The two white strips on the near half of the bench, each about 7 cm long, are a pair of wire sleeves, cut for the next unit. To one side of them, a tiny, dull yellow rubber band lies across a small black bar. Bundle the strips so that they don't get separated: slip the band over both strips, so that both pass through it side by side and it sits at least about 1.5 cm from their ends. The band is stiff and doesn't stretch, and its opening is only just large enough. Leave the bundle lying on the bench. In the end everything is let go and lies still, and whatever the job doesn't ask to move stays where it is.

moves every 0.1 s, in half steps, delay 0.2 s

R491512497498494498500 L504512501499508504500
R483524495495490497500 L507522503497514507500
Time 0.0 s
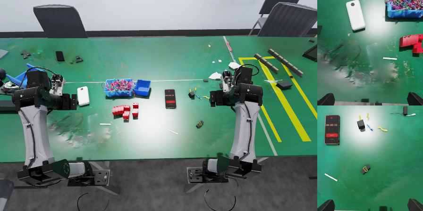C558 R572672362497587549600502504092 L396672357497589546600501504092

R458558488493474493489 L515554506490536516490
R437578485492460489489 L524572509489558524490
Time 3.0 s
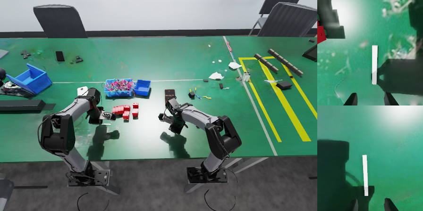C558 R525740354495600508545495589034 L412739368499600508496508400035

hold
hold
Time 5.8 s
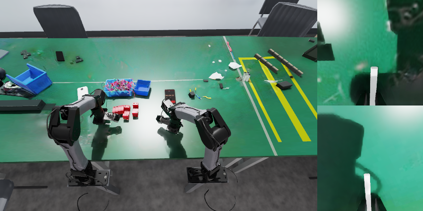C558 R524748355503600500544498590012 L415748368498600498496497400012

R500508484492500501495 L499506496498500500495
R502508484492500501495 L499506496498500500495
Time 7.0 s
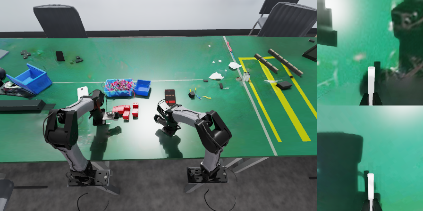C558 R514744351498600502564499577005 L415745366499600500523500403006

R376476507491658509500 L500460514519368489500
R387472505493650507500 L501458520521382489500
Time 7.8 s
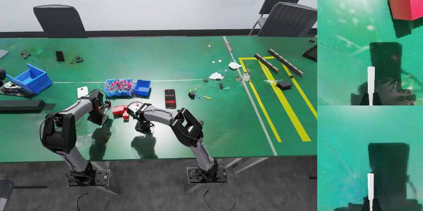C558 R481746352498600500596502473005 L416742364500600502593501463006

R491482509506504499500 L502466524520496499500
R491484509 L502466524520498499500
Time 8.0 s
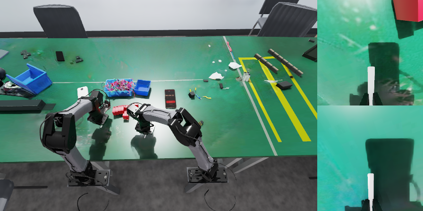C558 R481748351499600498595500468005 L416742364500600502594501466006

R491484509 L500470524518498499500
R491484509 L501480518512500500500
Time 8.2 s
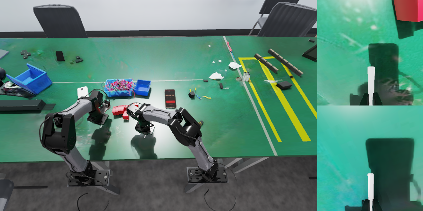C558 R481748351500600498594500467005 L416741364500600504594501467006

R493484509 L500494512506500499500
R493484509506498501500 L499498506
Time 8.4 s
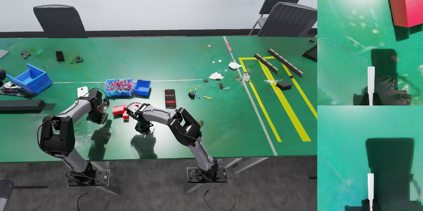C558 R481748351500600498594500467005 L416739366501600508595502468006

R493486509 L499498504
R498486510
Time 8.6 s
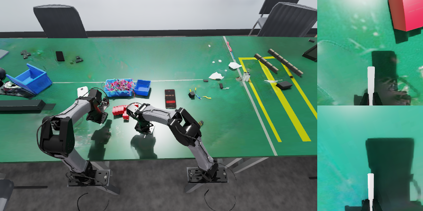C558 R481748351500600498594500467005 L416738366501600509595502468006

R502490510
R503494506
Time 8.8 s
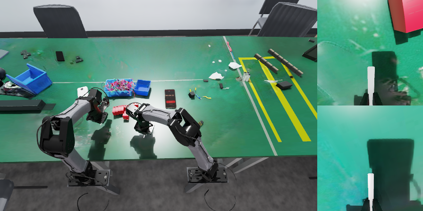C558 R480747352499600499595501467005 L416738367501600510595502468006

R503494504
R503494504
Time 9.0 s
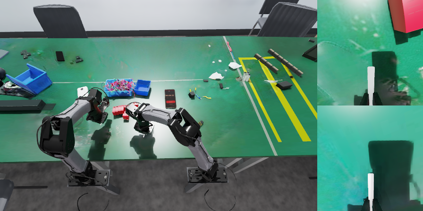C558 R480747352499600500595501467005 L416738367501600510595502468006

R500494502
R500496502
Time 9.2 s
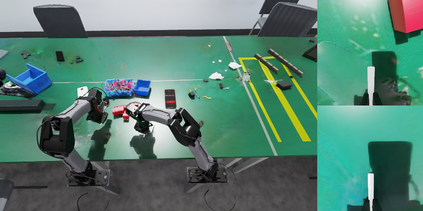C558 R480746352500600500595500467005 L416738367501600510595502468006

R500496502
R498496502
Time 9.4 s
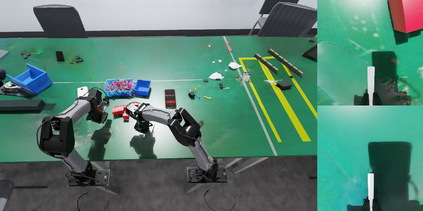C558 R480746352500600500595500467005 L416738367501600510595502468006

R498496502
R498496502
R498496500
R498496500
R498496500
R500496502
R498498500500500500523
R498502500500500500523
R498484500503500504514
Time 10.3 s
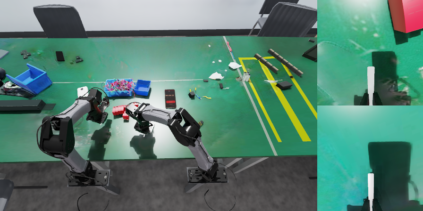C558 R480746352500600500595500467009 L416738367501600510595502468006

R500470500505500507500
R518432501510492515500 L512498498
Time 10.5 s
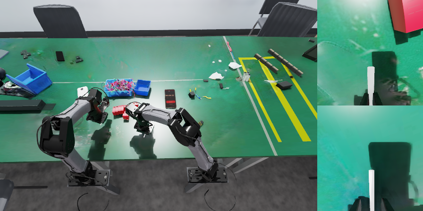C558 R480746353500600501595500467027 L416738367501600510595502468006

R537398504517484520500 L521498495
R588418507519460515500 L550496482502500498500
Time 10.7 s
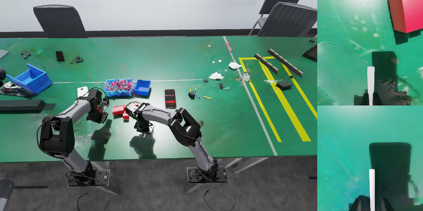C558 R480745353499600501595502468027 L416738367501600510595502468006

R630456517517440505500 L576496470503498495500
R659498522516428496500 L603496456501498494500
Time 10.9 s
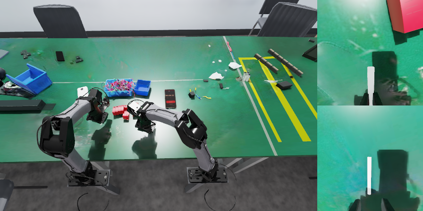C558 R483736352493600506596508473027 L417738366501600510594502467006

R658516526515420492500 L615502444499494494500
R648512528517418493500 L619510445495492493500
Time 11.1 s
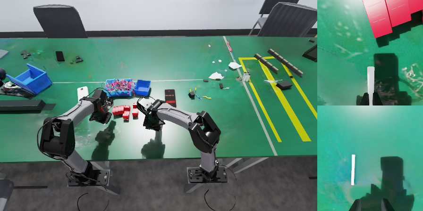C558 R495731352492599507598509484027 L424737365502599512593502464006

R644504529521418495500 L619514447493490495500
R646502530521422493505 L617516456489488496500
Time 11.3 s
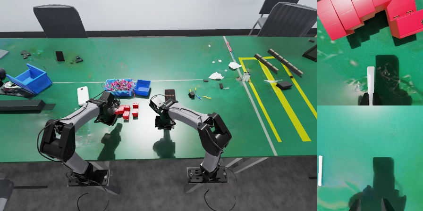C558 R510732353495600507600506500027 L435736362505599513592501461006

R648504528521424491505 L620518465490486498500
R648508530518428487500 L620522476488484500500
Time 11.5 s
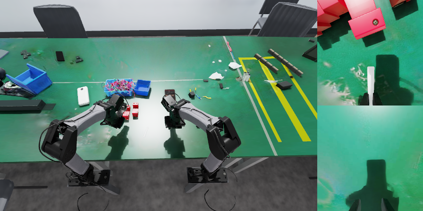C558 R523732354495599509599504516028 L445736358506599512592499460006

R650510528516430485500 L614526477486484502500
R637510526514436484500 L596528477485484506500
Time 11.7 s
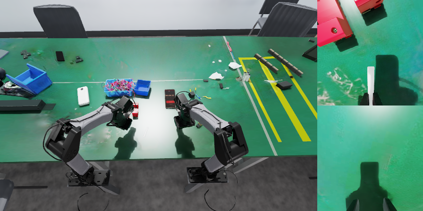C558 R537731356496599511596501529032 L456735356508599512591497459006

R625510525512440484500 L580530478485482508500
R582526532502450490500 L549542476482484513500
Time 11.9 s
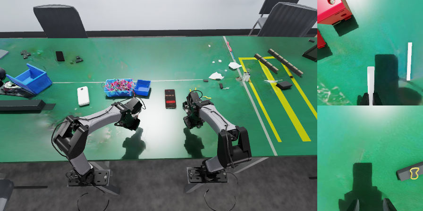C558 R550731357498599512591497541032 L466736356510599511591495460006

R549544541493460493500 L525552476480486515500
R517550542491472497500 L503554477482488517500
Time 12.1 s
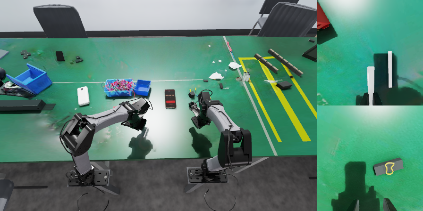C558 R560731358500599513586493550032 L474737355510599510592494462006

R505540544494482501500 L493548479484490517500
R500518536504490501500 L491534479488494512500
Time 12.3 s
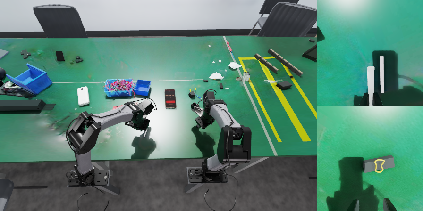C558 R564735359501600508582495558032 L477739355508599507593495464006

R501508532509494503500 L491524483490494512500
R500508526509498503500 L491522483491496509500
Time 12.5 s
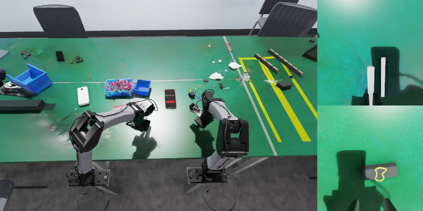C558 R564737361501600505579496561032 L477741354506600505594496465006

R499508522507498503500 L491522483491496509500
R499508522507500503500 L489524481491496509500
